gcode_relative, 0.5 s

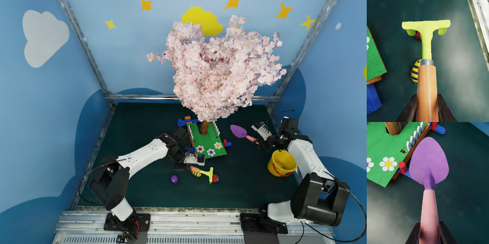R 347 -322 149, 53 32 -78, 62 -78 10, 22. L 217 24 109, -11 -52 -85, -98 19 1, 22. Camera -126 62 870, 64 0 -77, 1 -100 1

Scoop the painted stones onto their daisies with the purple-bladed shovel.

T1 G91 G1 X-53.5 Y1.6 Z0.7 A-2.2 B4.3 C11.5 S0.0
T2 G91 G1 X0.2 Y0.4 Z0.1 A0.0 B0.0 C0.0 S0.0
